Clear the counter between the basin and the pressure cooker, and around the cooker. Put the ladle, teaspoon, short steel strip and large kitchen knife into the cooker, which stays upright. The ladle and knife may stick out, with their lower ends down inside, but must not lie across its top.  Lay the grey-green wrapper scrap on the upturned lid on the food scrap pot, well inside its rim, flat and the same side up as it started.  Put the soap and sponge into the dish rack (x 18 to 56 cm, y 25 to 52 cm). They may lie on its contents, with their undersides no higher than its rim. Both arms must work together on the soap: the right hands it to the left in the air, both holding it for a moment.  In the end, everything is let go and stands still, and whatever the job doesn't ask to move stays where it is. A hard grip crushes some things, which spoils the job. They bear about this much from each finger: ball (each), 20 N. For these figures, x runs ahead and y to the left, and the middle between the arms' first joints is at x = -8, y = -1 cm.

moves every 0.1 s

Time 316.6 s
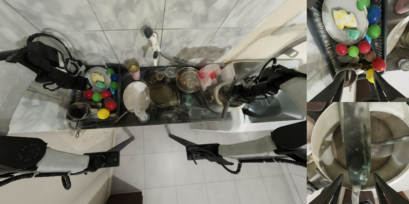C574 R634626295499600504588503453066 L409612302501599515600500490063

R497494498480496507500
R498495501483496506500
R498497502486497505500
R499498503488497504500
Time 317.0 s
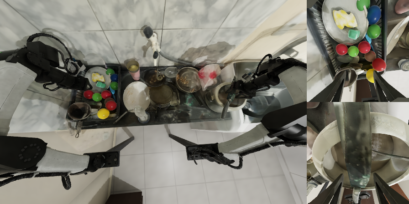C574 R636626300494600494589502454066 L409612302501599515600500490063

R499498502490497503500
R499499503492497502500
R498498501493497502500
R497498500494497501500
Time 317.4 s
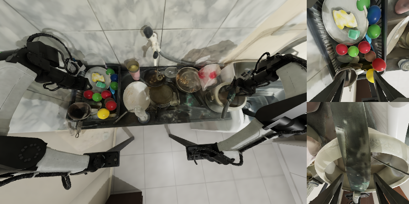C574 R638627304493599491589502454066 L409612302501599515600500490063

R498498501495497500500
R498499503496497500500
R498498501497498500500
R496498498496498500500
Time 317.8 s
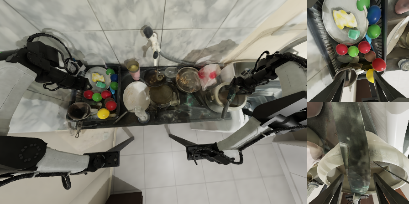C574 R639628306494599491589502455066 L409612302501599515600500490063

R495497495496498501500
R495497495496498501500
R495497495496498501500
R495497495496498501500
R496498496496498500500
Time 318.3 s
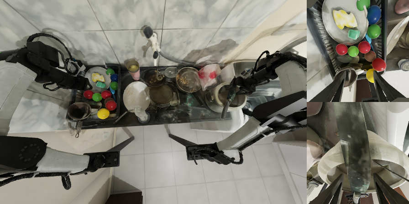C574 R638627306493599490589501455066 L409612302501599515600500490063

R496499496497498500500
R498500497
R500500498
hold
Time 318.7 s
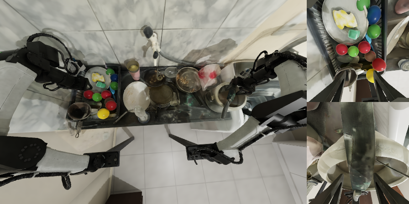C574 R637627305493599487590500457066 L409612302501599515600500490063

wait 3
R502500501
R503500500
R503500500501500500460
R503500500500501500460
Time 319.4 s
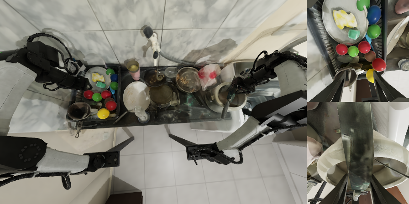C574 R638627305494599487590500457044 L409612302501599515600500490063

R502500500500501500460
R502500500500501500460
R502500499501501500460
R502500499501501500460
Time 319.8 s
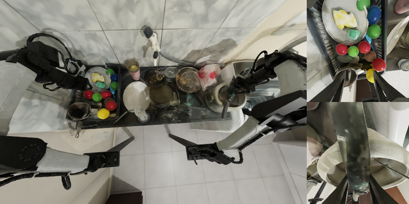C574 R638627305494599487590500457041 L409612302501599515600500490063

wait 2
R500493500502500499490
R500485499504500498490
R501476500507500497490
R501467501510500495490
R502459502513500494490
R503453504516500493490
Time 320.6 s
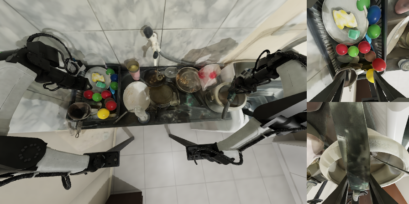C574 R637624304496599491590500457041 L409612302501599515600500490063

R503459504514500494490
R502469504511500495490
R502480503507500497490
R501485502506500498490
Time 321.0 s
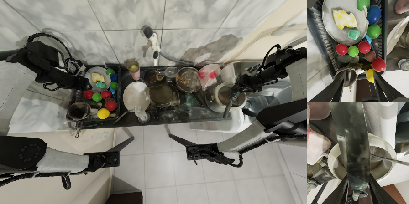C574 R638619305499600496590500457041 L409612302501599515600500490063

R501484502506500498490
R501484502506501498490
R501483502505500498490
R501485502505500499490
